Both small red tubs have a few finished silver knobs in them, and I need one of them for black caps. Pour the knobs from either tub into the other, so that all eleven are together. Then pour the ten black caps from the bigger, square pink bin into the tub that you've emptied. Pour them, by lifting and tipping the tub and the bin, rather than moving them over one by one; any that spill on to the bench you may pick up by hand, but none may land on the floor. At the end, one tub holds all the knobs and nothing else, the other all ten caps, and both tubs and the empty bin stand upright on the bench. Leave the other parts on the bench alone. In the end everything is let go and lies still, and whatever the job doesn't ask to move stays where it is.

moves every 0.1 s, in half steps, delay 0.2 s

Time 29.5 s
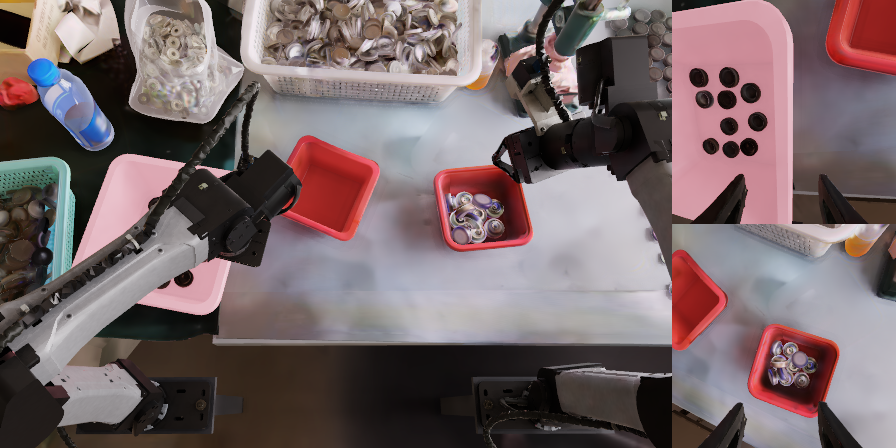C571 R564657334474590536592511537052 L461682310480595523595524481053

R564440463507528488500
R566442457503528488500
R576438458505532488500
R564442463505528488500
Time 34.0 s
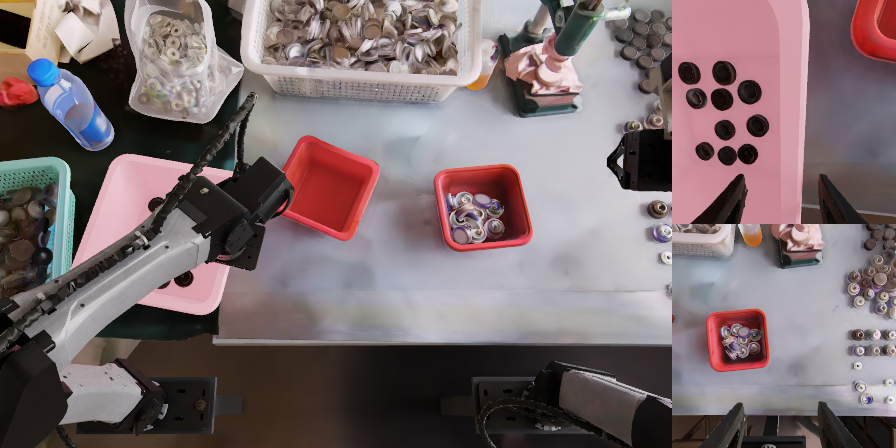C571 R591638321499590544600500501052 L457692310478595521595526482053

L499536512504500498460
L502522508504500498460
L502512504502500498466
L498510500502500500486
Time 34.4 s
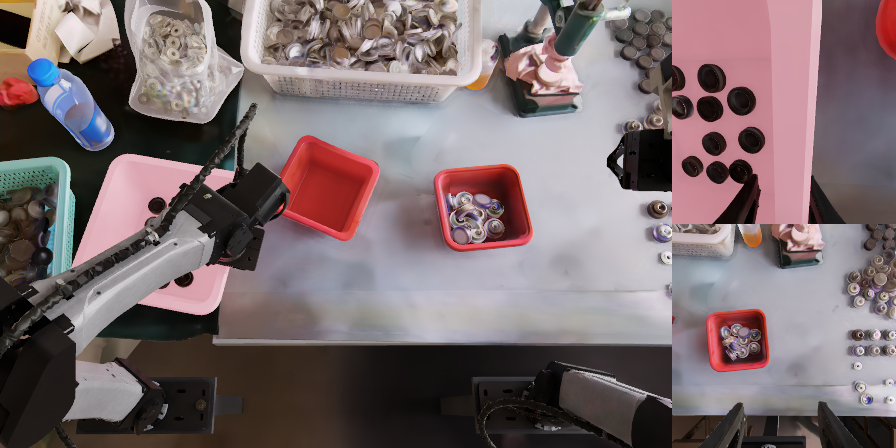C571 R591638322499590544600500501052 L456697312479595522595525483014

L496510498500500502492
L496510498500500502492
L496508498500500502492
L496494498
L496482498
L496462498
L496442498
L496442500
L494450504
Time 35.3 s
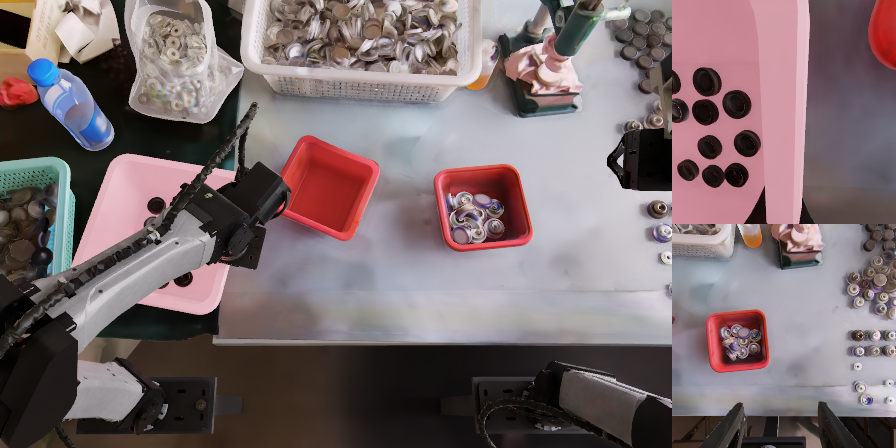C571 R591638322500590544600500501052 L457696312481596521596523482009

L488458503508500504492
L486462505508500506492
L486462507510500506492
L488462509510500506492
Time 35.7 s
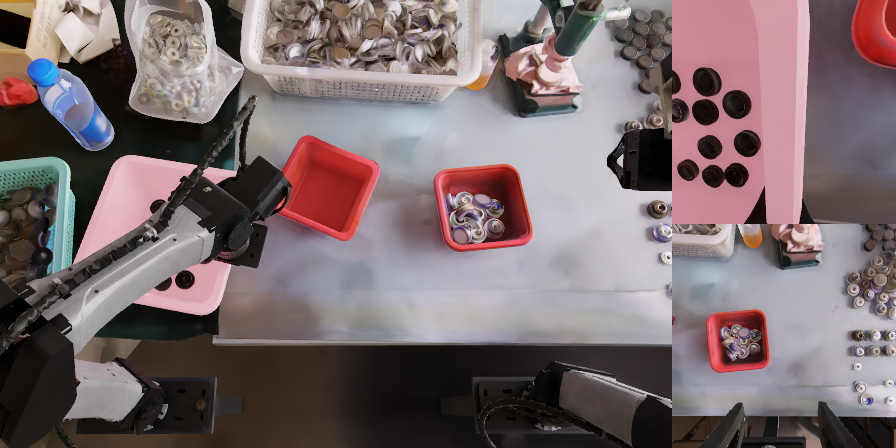C571 R591638322499590544600500501052 L458695311482597518596521482009

L487464511512500505492
L489474512510500506492
L490486510508500506492
L492496506504500506492
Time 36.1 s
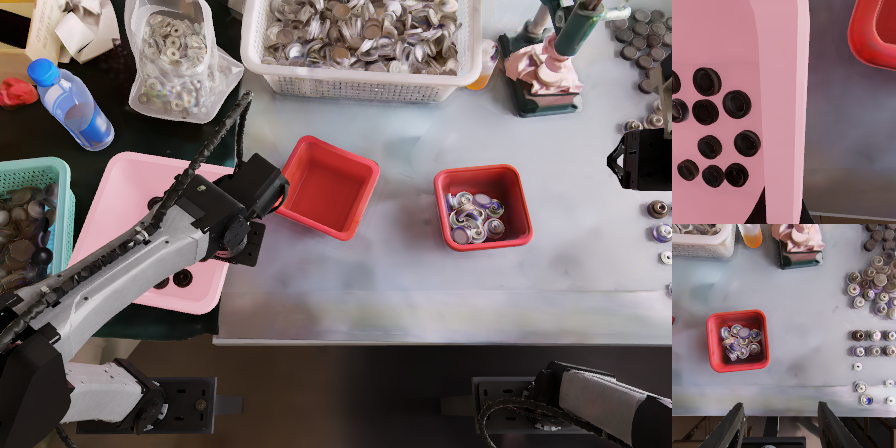C571 R591638322499590544600500501052 L458690311482596521596522482009

L496502504
hold
hold
hold
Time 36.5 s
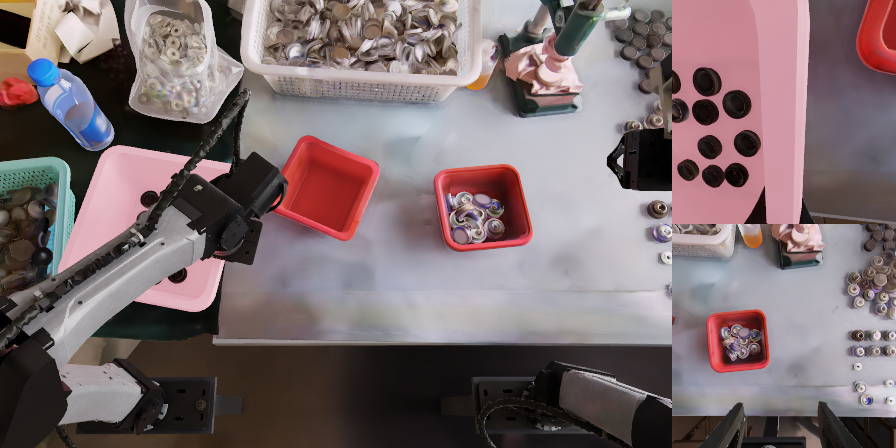C571 R591638322499590544600500501052 L456690312480595523595524483009

hold
hold
hold
hold
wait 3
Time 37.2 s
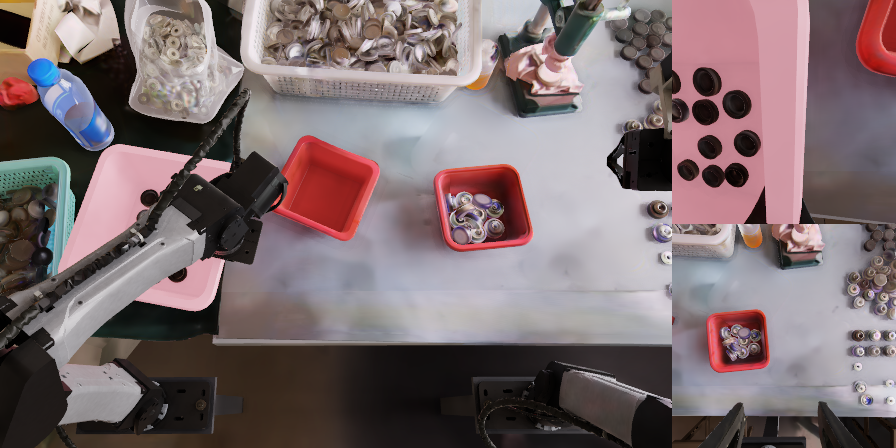C571 R591638322499590544600500501052 L457690312480595523595524483009

hold
L500502498
L500504496
L498504496
L498478498
L498452498
L504408498
L510376498500502498492
L530362491502508494492
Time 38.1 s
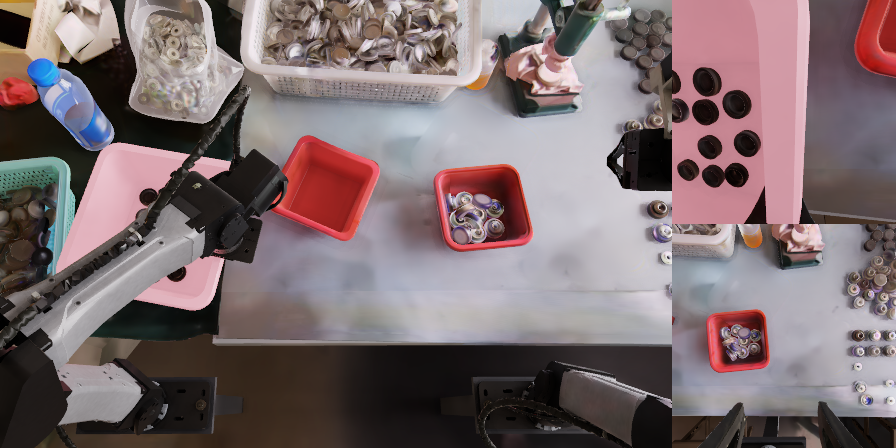C571 R591638322499590544600500501052 L457685313480595523595525483009

L543368480502514490492
L570386467503522488492
L588402466503526484492
L594430468501526484492
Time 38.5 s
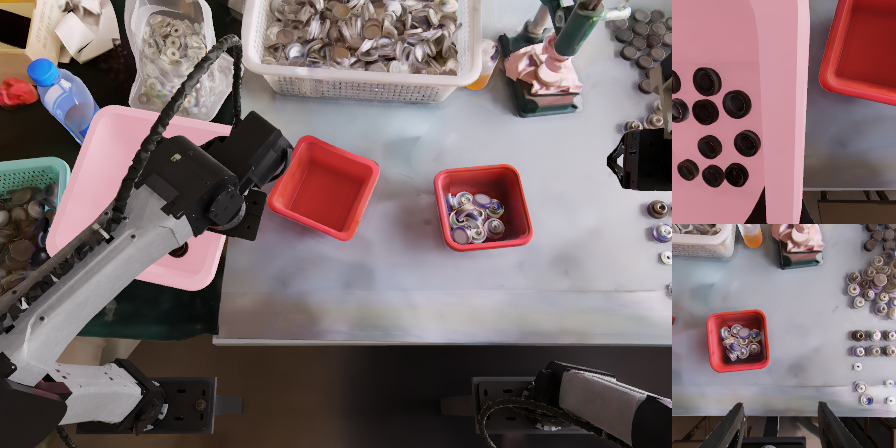C571 R591638322499590544600500501052 L465663315487594531595520478009

L593452476499524482492
L589464478497522480492
L567476483497516482492
L573474485499518480492
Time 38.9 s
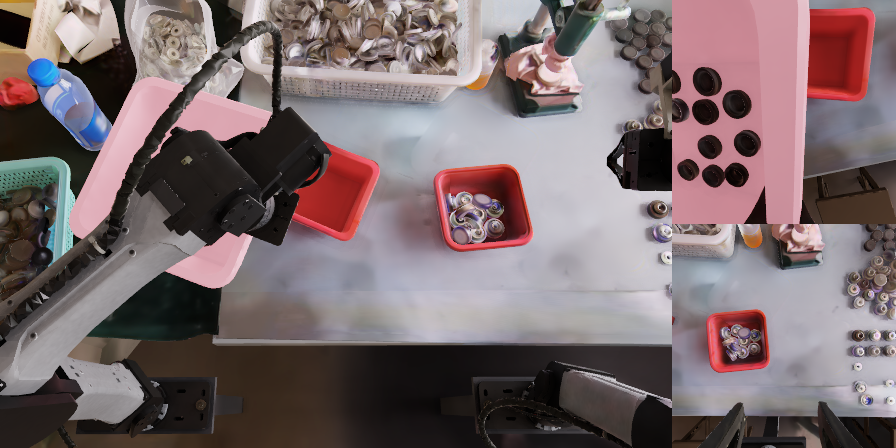C571 R591638322499590544600500501052 L478653312497594535592516465009

L583470486501522478492
L603464489503526472492
L589470490501524474492
L592468492501524472492
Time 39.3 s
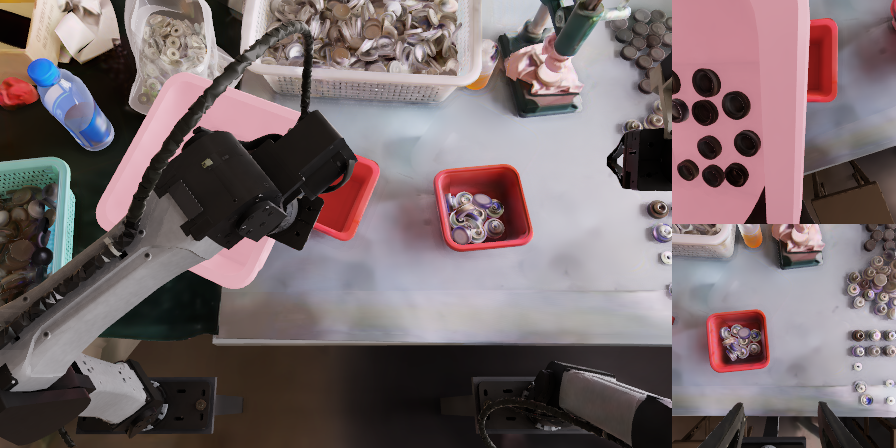C571 R591638322499590544600500501052 L487650310504593535590512458009

L596464495501526470492
L612456495504532466492
L624452494504536462492
L628450494504538460492
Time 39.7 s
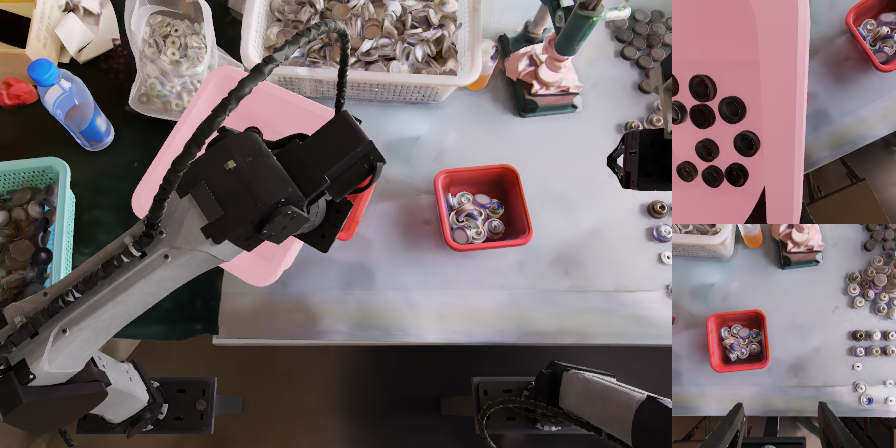C571 R591638322499590544600500501052 L497648310514593535586506449009

L622450496504536458492
L624446496502536456492
L626440496502538452492
L620438496502536454492
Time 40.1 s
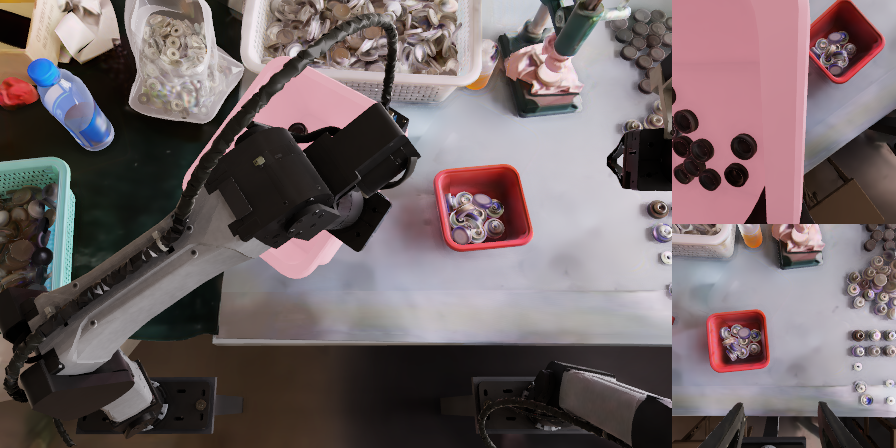C571 R591638322499590544600500501052 L509645310526591532580499439009

L620434496502538450492
L614432495501538448492
L610430495501536446492
L590434496502528452492
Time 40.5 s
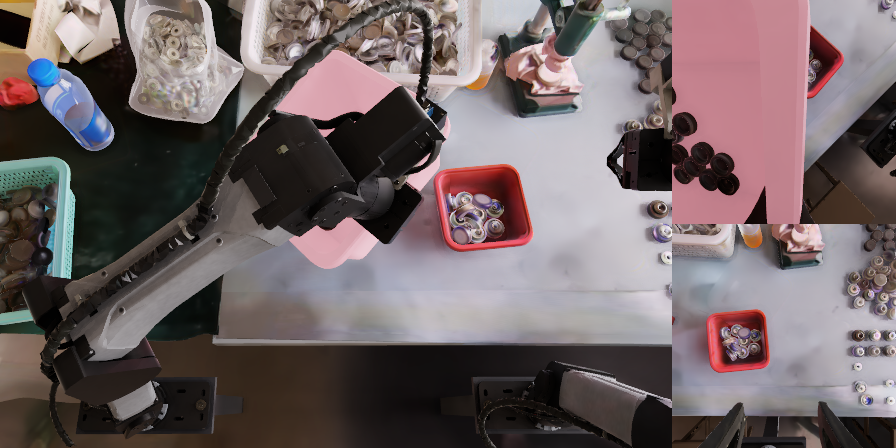C571 R591638322499590544600500501052 L522643310541588526570488430009

L592424500503530446492
L596414505501532436492
L590404510500532424492
L579398514498528416492
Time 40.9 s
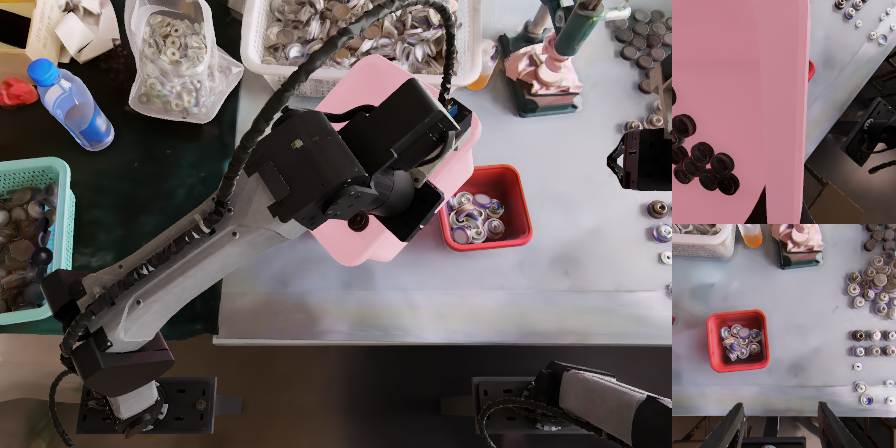C571 R591638322499590544600500501052 L528642309550585519564480425009

L562406505501526428492
L548392492507522438492
L547370484515520443492
L545366482517520445492
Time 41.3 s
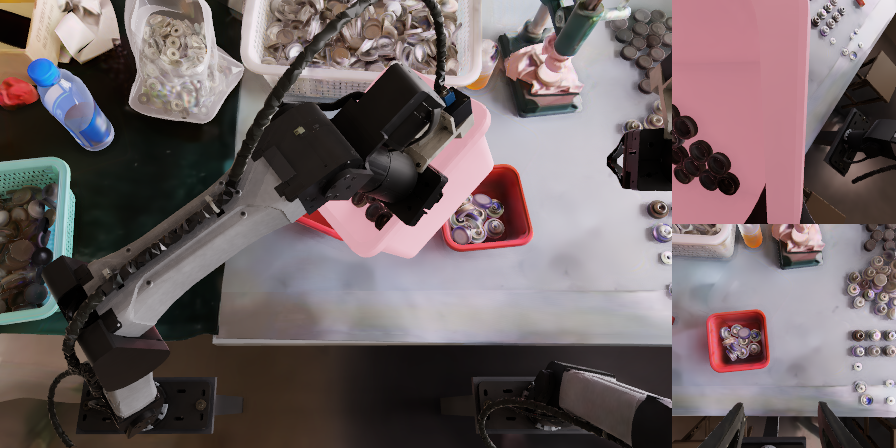C571 R591638322499590544600500501052 L533646314562578510557464426009

L539374482516518451492
L535384482514518455492
L533394484514516459492
L533410490512514463492
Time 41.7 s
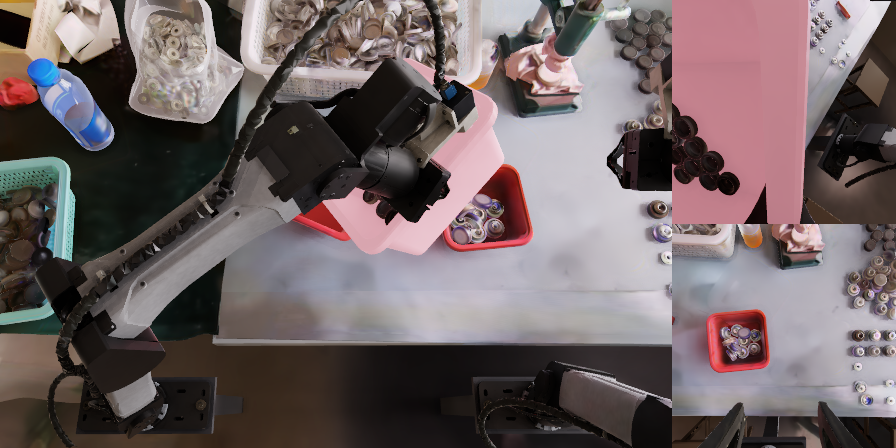C571 R591638322499590544600500501052 L535641313568573511553462424009

L532432496511512471492
L530456503509508478492
L526472505507506484492
L518484509504502490492
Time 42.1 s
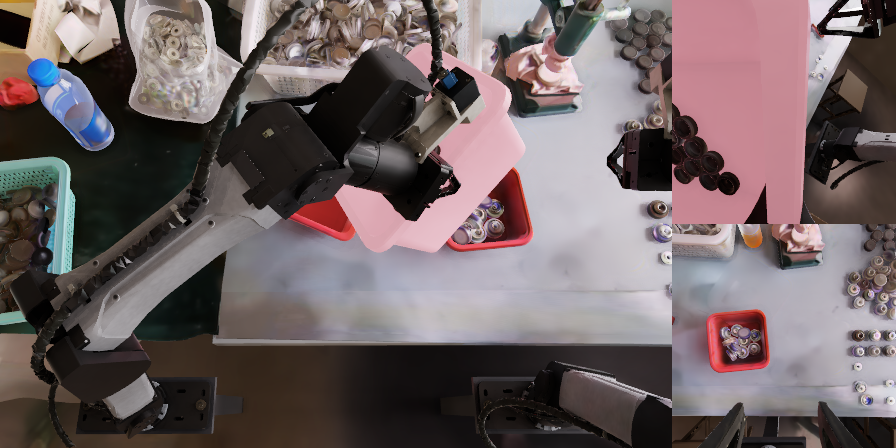C571 R591638322499590544600500501052 L537632311576564509545458421009

L512492507504502494492
L508498506
L506504506
L504508504
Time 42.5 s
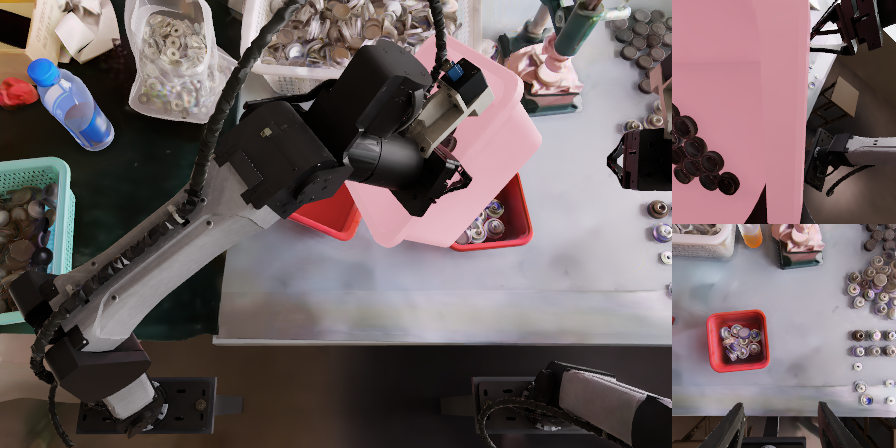C571 R591638322499590544600500501052 L538629311580560510542458419009

L504510502
L502512502
L502512504
L502512504
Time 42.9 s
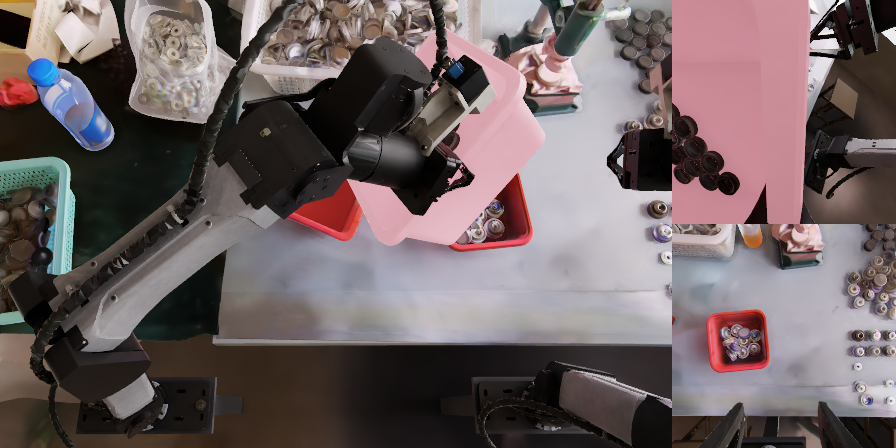C571 R591638322499590544600500501052 L539628311580559510541458419009

L502512504
L502510502
L500508502
L500504500
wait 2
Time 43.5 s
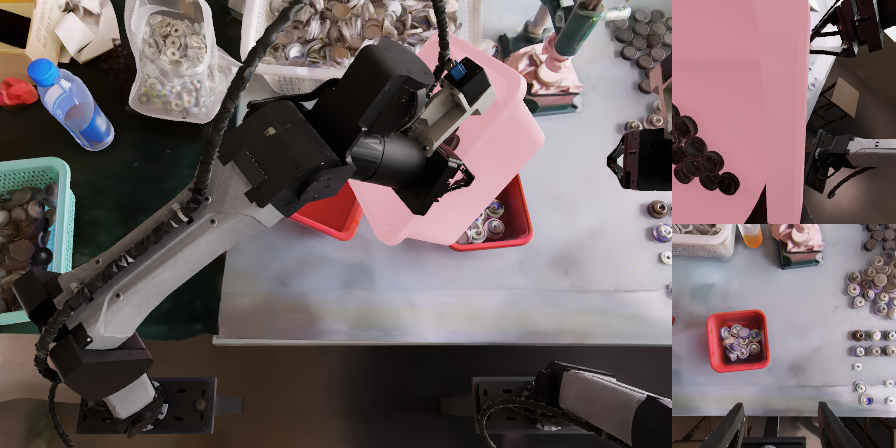C571 R591638322499590544600500501052 L539629312580560510541458419009

L500498506500498492492
L499496514501496484492
L497490520499494472492
L487472521500492462492
L479444523502490450492
L477420523509490440492
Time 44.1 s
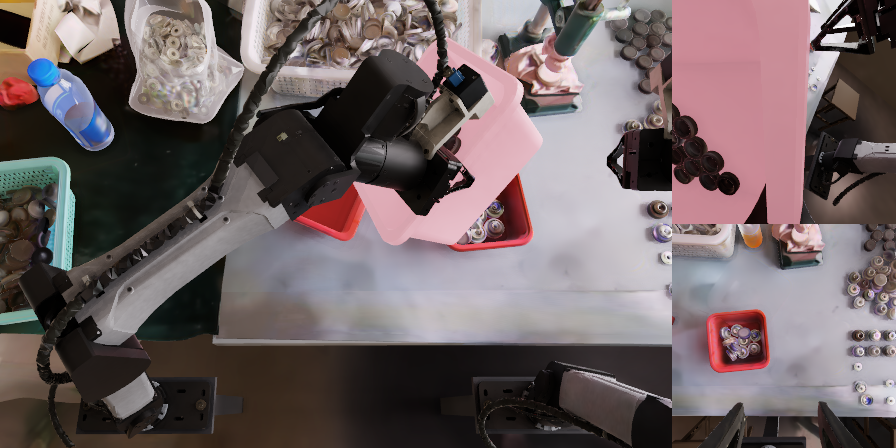C571 R591638322499590544600500501052 L540637315581558510542454421009

L469418521509490436492
L461428518509492436492
L451440516507490438492
L443444515505490440492
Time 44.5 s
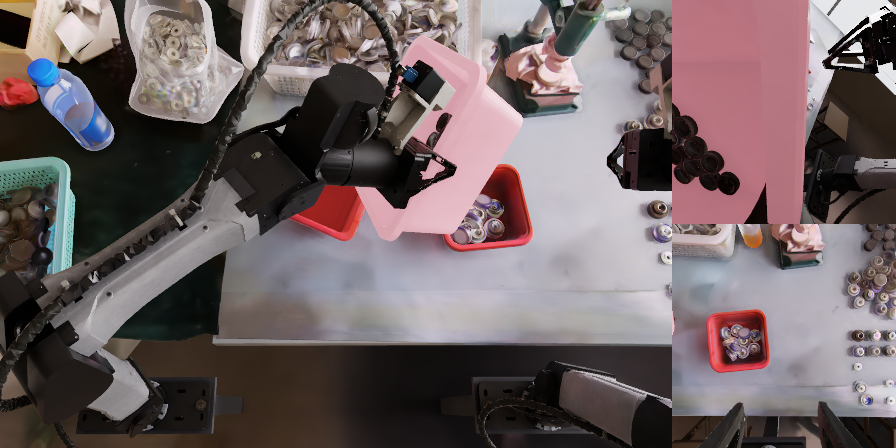C571 R591638322499590544600500501052 L535637319590540517538446425009

L439446509505490444492
L436442505507490446492
L438442499508490452492
L442444495510492456492
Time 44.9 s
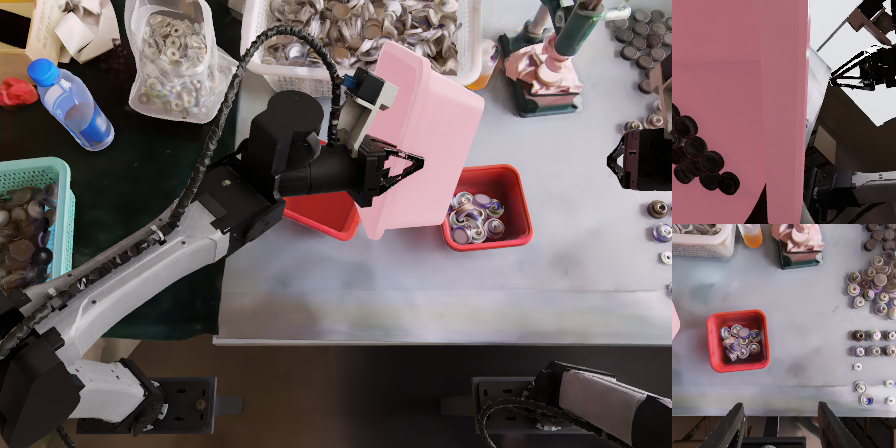C571 R591638322499590544600500501052 L526642324594525524534436431009

L450444494512494461492
L456444492512494463492
L460444490512496465492
L461442488514496467492
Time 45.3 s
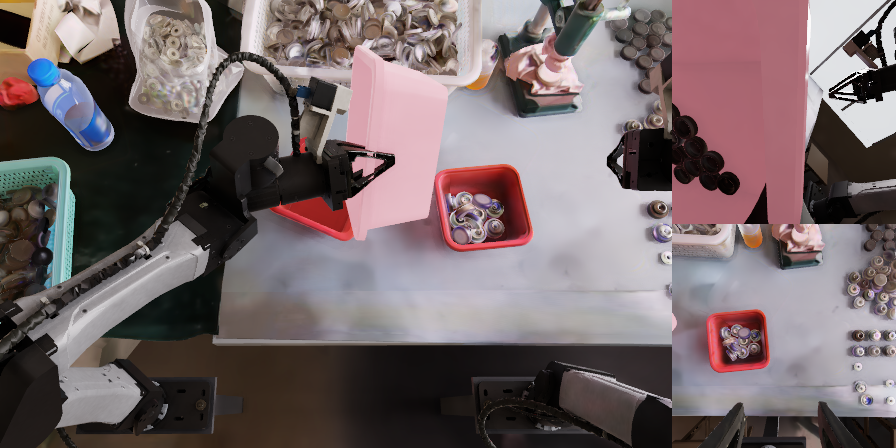C571 R591638322499590544600500501052 L518643325594513531531432434009

L461442488514496467492
L459442488514494467492
L459444488514494467492
L459446488514494469492
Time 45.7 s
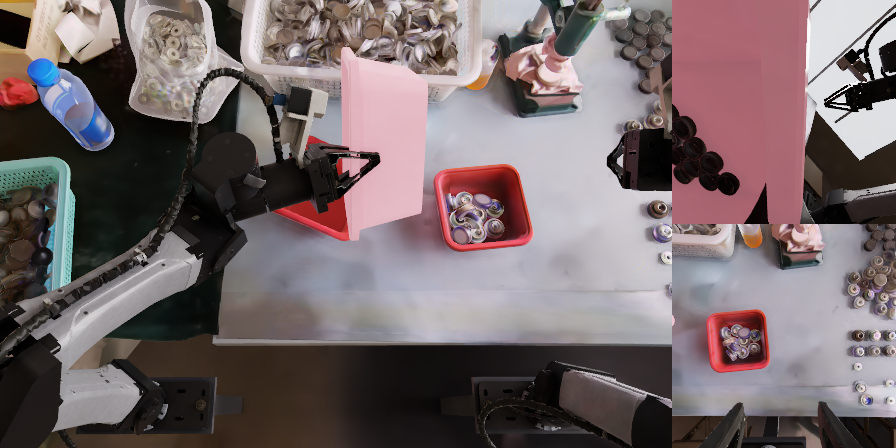C571 R591638322499590544600500501052 L514643326594504534527429435009

L457450488514492469492
L455454488514492469492
L451458488514492469492
L451460488512490469492
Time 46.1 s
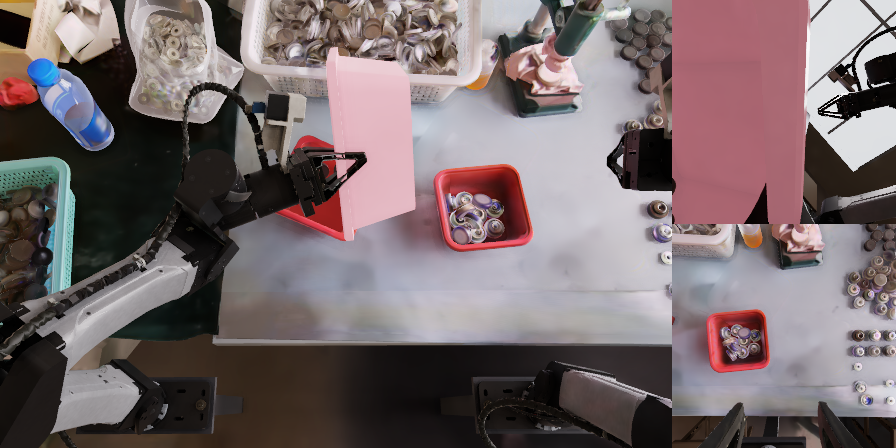C571 R591638322499590544600500501052 L509643325593495537522428435009

L457464488509492472492
L463468488507492474492
L467474488507494478492
L466480492505492480492
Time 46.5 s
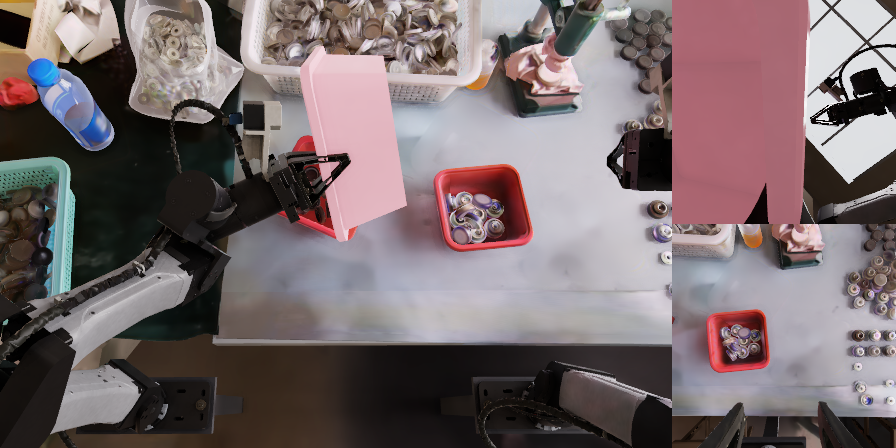C571 R591638322499590544600500501052 L504641324591485539517428433009

L466486494503492482492
L468492496501492482492
L470496497499492484492
L476498499499494488492
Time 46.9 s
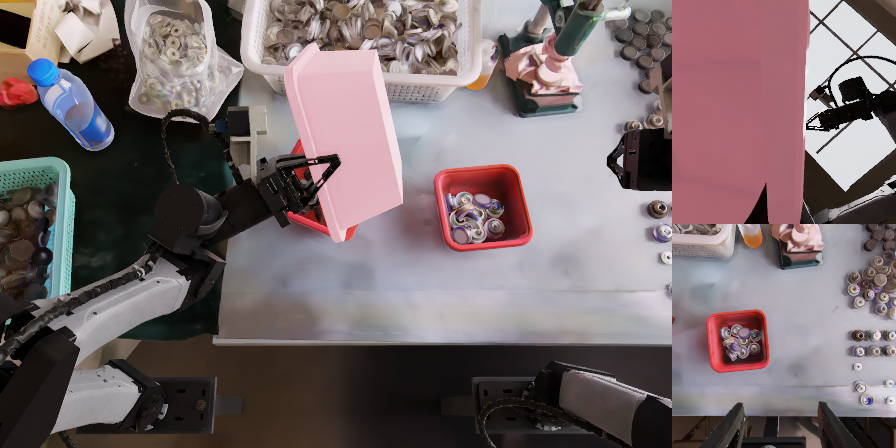C571 R591638322499590544600500501052 L502640323589478540514428432009

L482500501498494490492
L486500503496494492492
L488504503496496494492
L488506503494496496492
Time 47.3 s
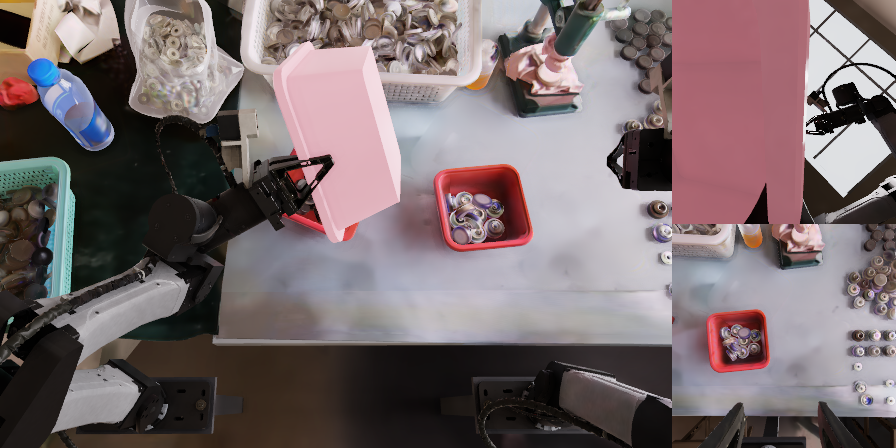C571 R591638322499590544600500501052 L500638323587474541511429430009

L490508504494496496492
L492508504494496498492
L494504504
L496500502
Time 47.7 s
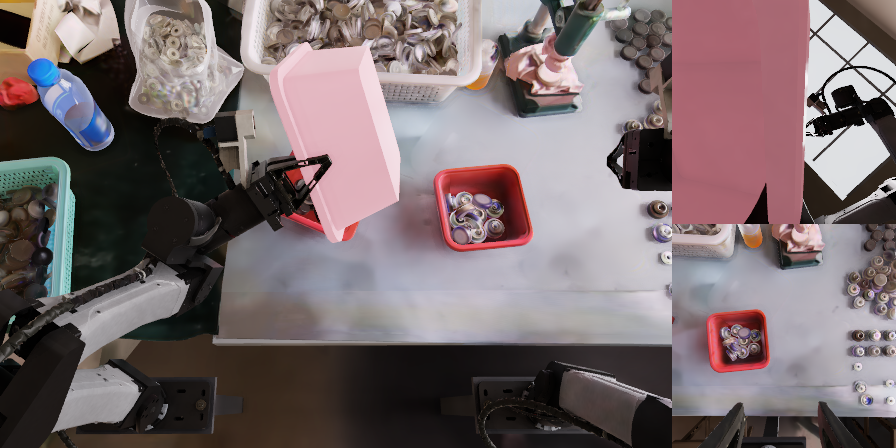C571 R591638322499590544600500501052 L499639323586473543511428432009

hold
hold
hold
hold
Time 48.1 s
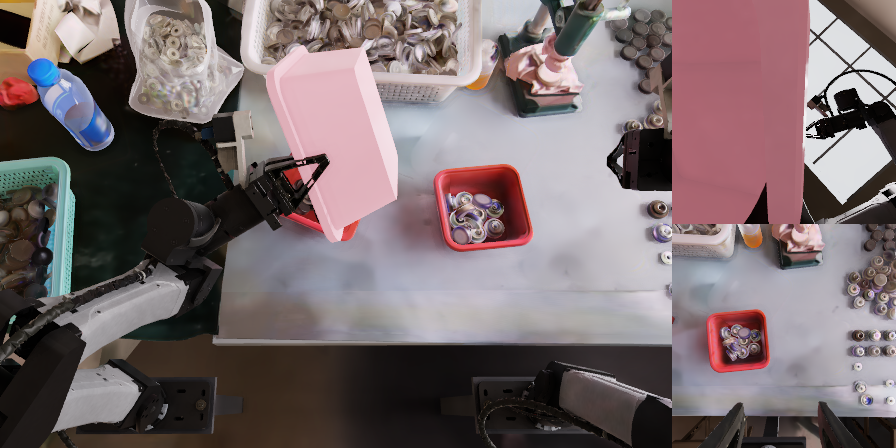C571 R591638322499590544600500501052 L499640324586474544512427433009

L502494498502502506492
L504490500500504510492
L506486500499506520492
L508480498499508526492
L510474496500510532492
L510478494500512536492
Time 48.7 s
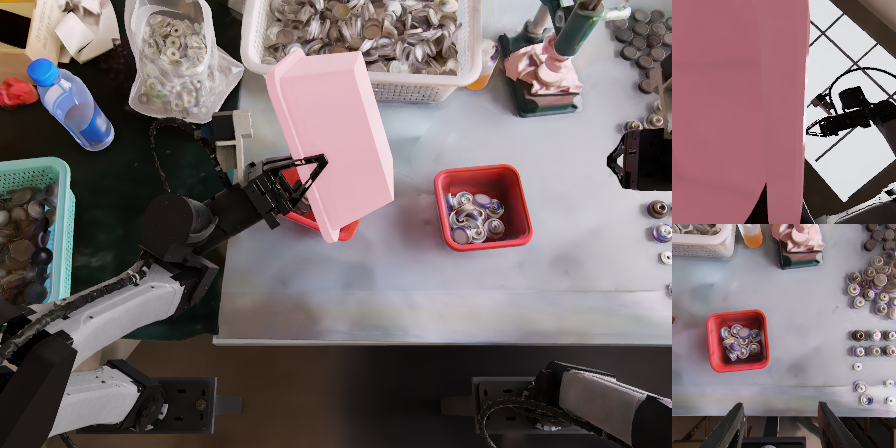C571 R591638322499590544600500501052 L498640324587479544516426435009

L508492492496514542492
L506506490494514544492
L501516486492516546492
L497518482492516546492
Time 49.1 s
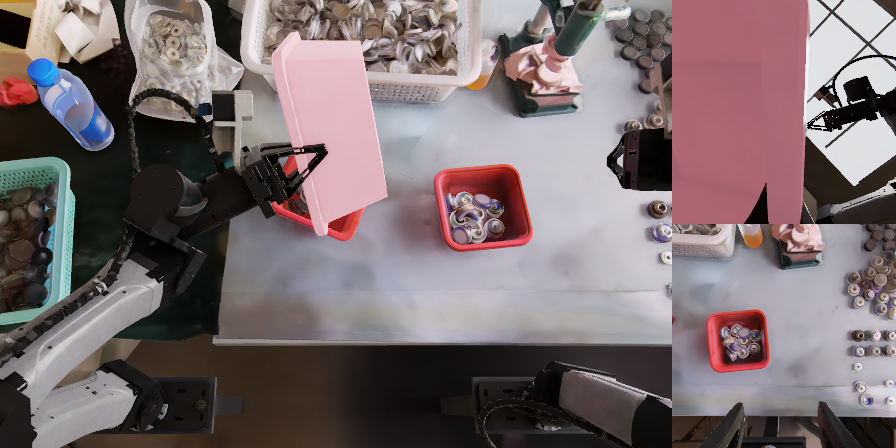C571 R591638322499590544600500501052 L498634325591491541524430433009

L491518476492518546492
L487514469494518546492
L484516463496520544492
L478518457496520544492
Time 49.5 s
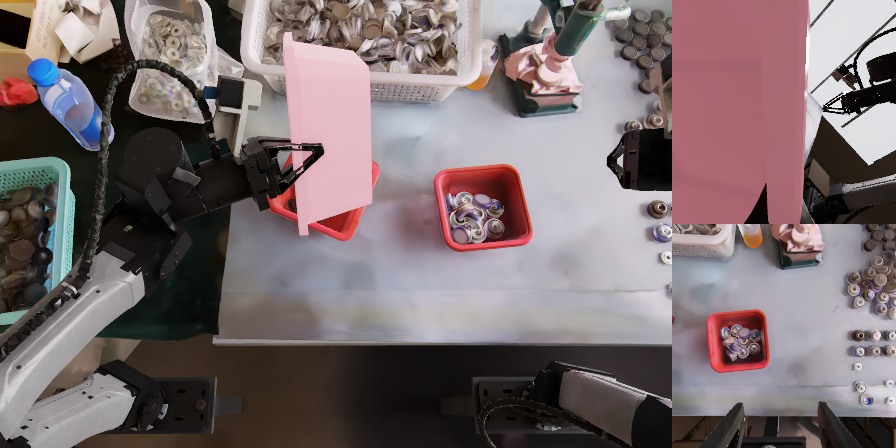C571 R591638322499590544600500501052 L496636325592511538536434434009

L472524453496522546492
L467528446494524546492
L463522442496524546492
L461516436494526546492
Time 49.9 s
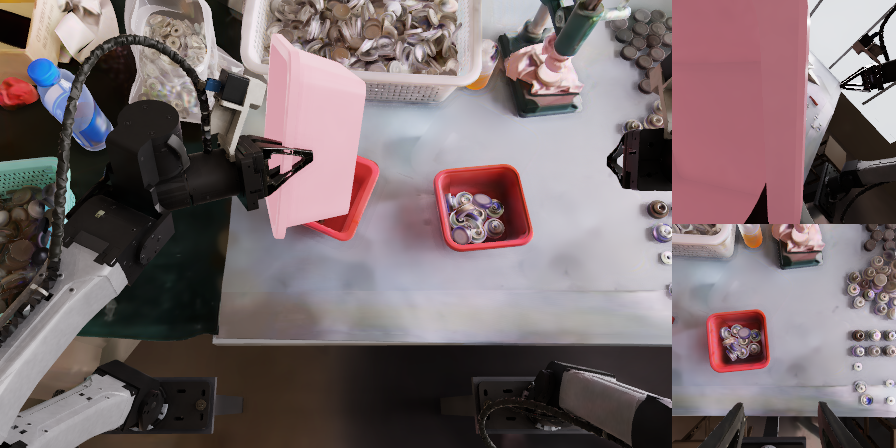C571 R591638322499590544600500501052 L492638323589530535546442433009

L455516432494526548492
L447520429494526550492
L437536427493524554492
L430552423489524558492
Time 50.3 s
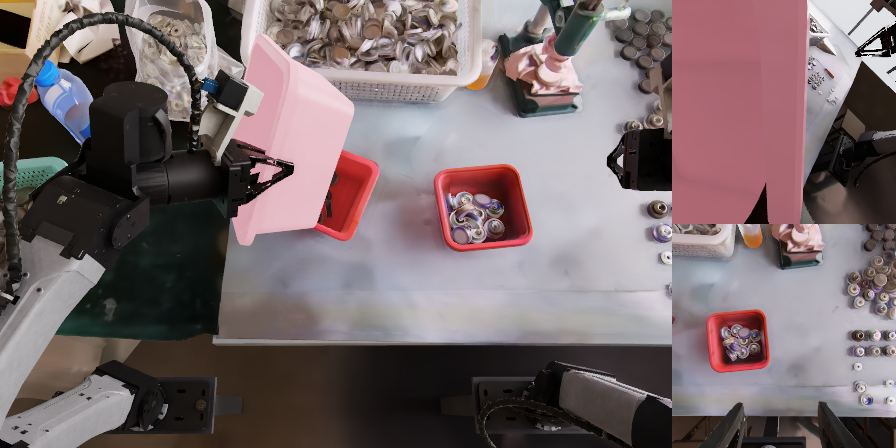C571 R591638322499590544600500501052 L486637318583547530552455428009

L424562418487524559492
L420562414487524557492
L441548427488520543492
L440546425490520542492
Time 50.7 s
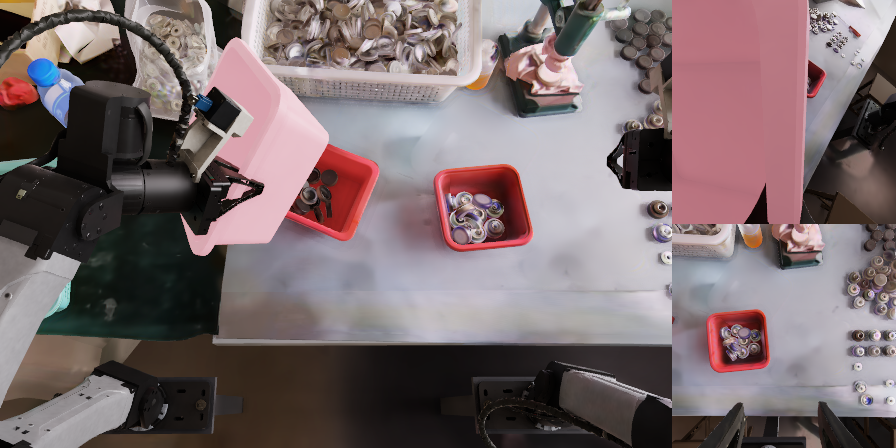C571 R591638322499590544600500501052 L475643313569567527557471423009

L436540421492522542492
L443530427494518534492
L440540423492518536492
L436552419492518540492
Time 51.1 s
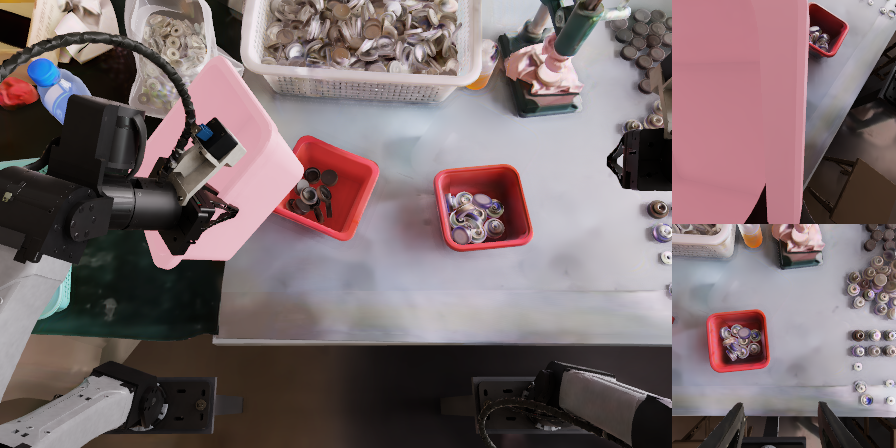C571 R591638322499590544600500501052 L466648308556579525557485419009

L444556423486516535492
L438566423486514539492
L438570425488514541492
L441568429488514537492
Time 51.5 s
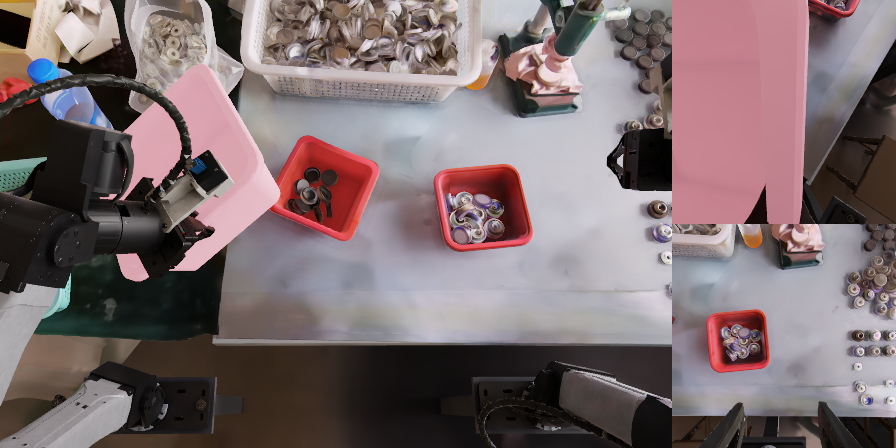C571 R591638322499590544600500501052 L460652303546584527555497416009

L443572431488514537492
L445578435490514538492
L449582439492512538492
L454588448494512538492
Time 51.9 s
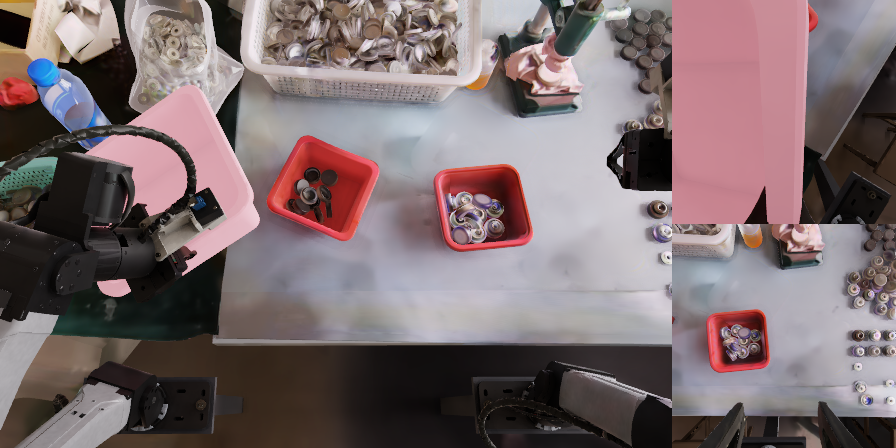C571 R591638322499590544600500501052 L451663297531591528550510414009

L462588456496512536492
L466592462498512534492
L471568469495508528492
L477564475495504522492
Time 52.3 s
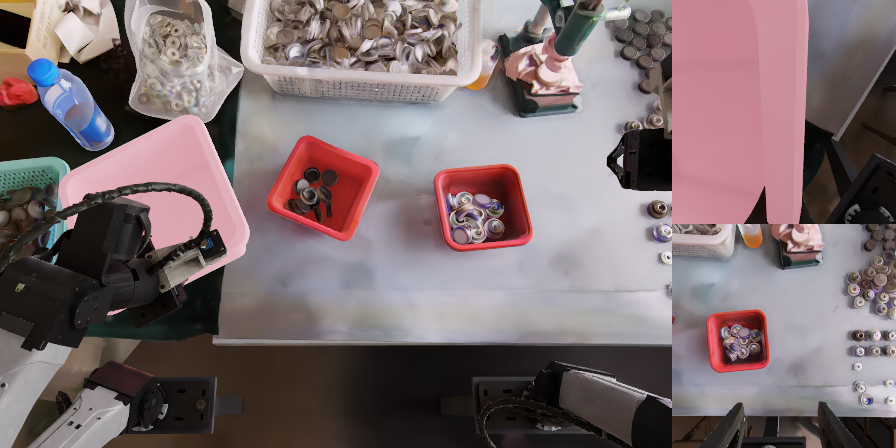C571 R591638322499590544600500501052 L446676292518594530543519412009

L483560481493502516492
L485566479493500514492
L485554475489500512492
L487544475490500510492
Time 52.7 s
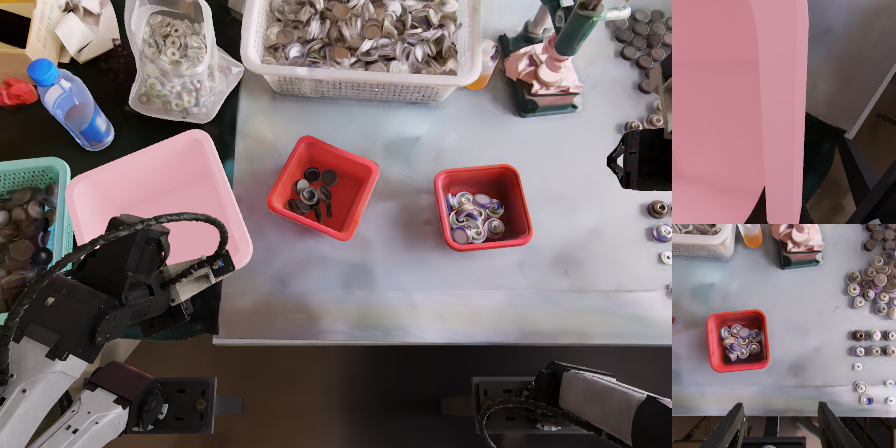C571 R591638322499590544600500501052 L444686292513594532539524411009

L487538477492498508492
L487538477490498508492
L485536473488498509492
L487532473486498509492
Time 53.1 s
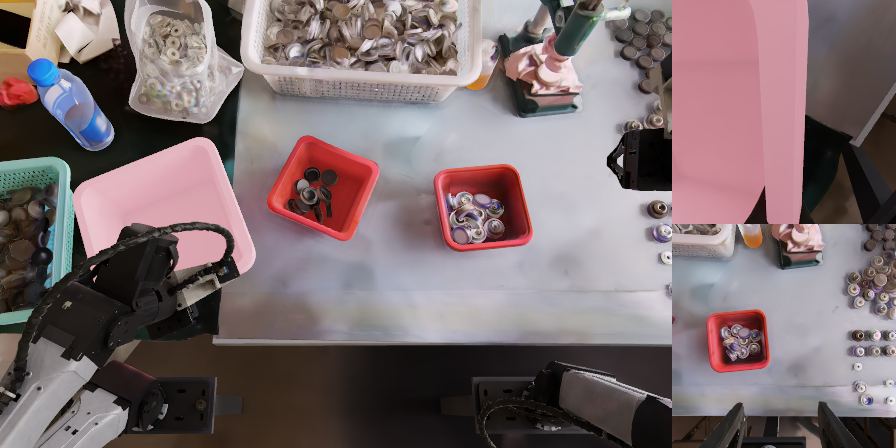C571 R591638322499590544600500501052 L444691292513594533539526412009

L487530471486498509492
L485532471486498509492
L485536469484498509492
L484532467484498509492
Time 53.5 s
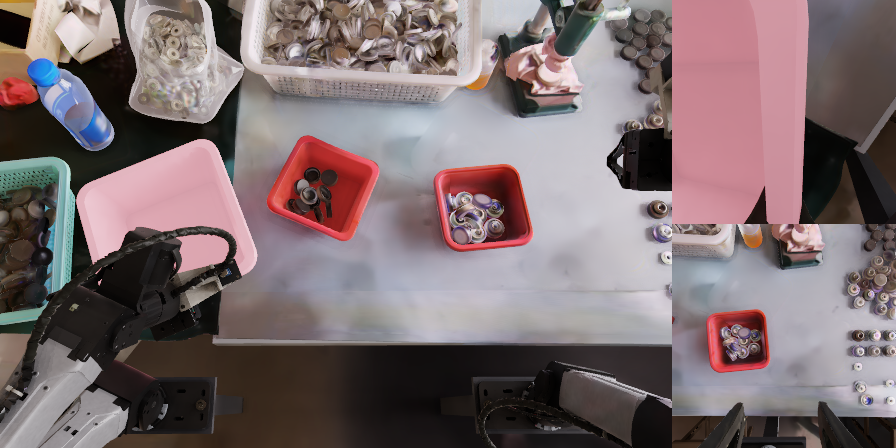C571 R591638322499590544600500501052 L445694293513593534539527412009

L483524469484498509540
L485518469484498509540
L484520463482498509533
L483528447474500509505
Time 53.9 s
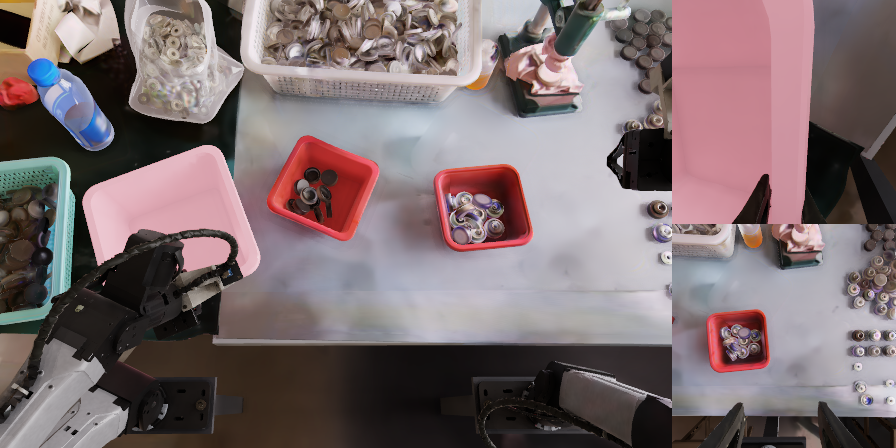C571 R591638322499590544600500501052 L445695295513592537539530413033

L481532439469500511500
L481532439467500510500
L481532439467500510500
L481530443472500509500
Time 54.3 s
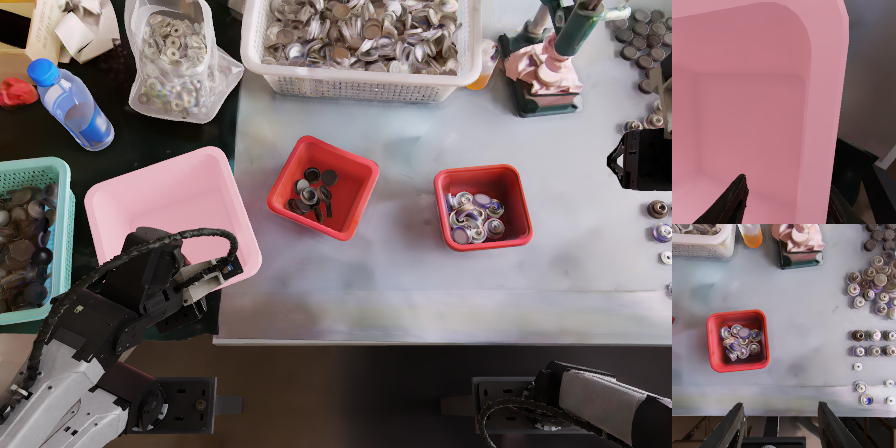C571 R591638322499590544600500501052 L445694296513591540539533414051

L484524451476500507500
L486520459480500505500
L490518465482500505500
L491512474488500503500
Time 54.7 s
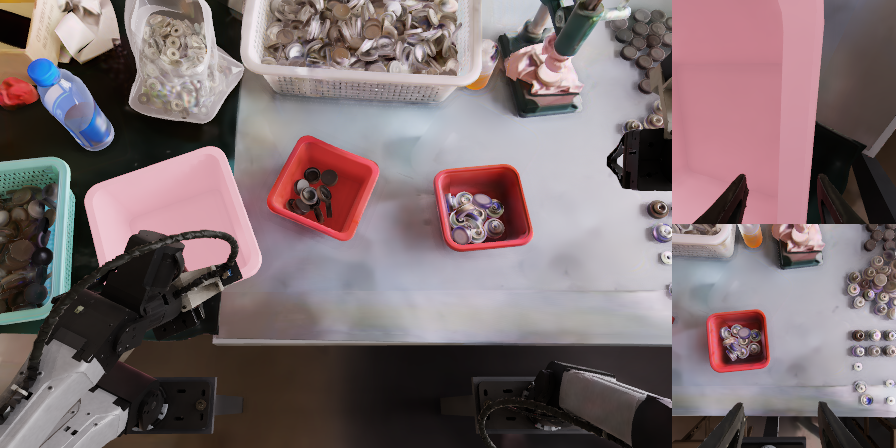C571 R591638322499590544600500501052 L444695293511593534539528412051

L493508482492500504500
L496506490
L498504496
hold
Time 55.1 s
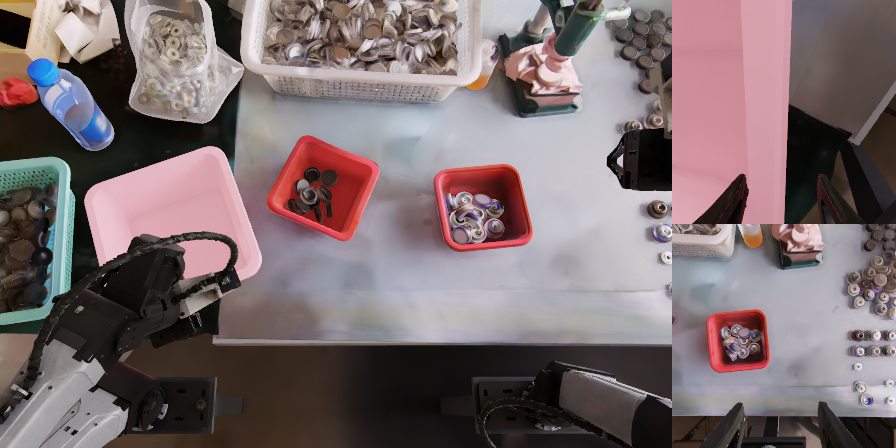C571 R591638322499590544600500501052 L443697289509595529539524411051

hold
L500498504
L500498504
L500498504
L500498504
L500498504
L500498504
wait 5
L502478502
L504458500500502500500
L506424498500504500500
L508400496500506500500
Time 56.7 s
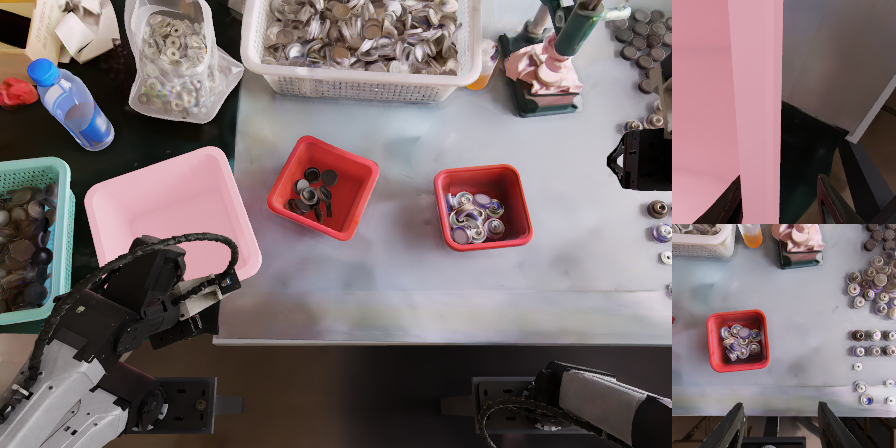C571 R591638322499590544600500501052 L443696289509595529538523411051

L503388486498506502500
L495388474494504504500
L488390465490502506500
L484390461488502505500
